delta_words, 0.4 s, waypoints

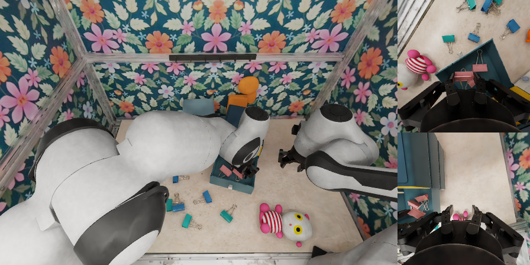R 350 677 401, 4 99 12, 96 0 -29, 51. L 160 729 412, -1 100 0, -68 0 73, 48. Camera 889, -1 76 65, 100 1 0

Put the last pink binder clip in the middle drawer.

R right 0 tipaway 0 L right 1 down 36 near 1 tipaway 0 open 14
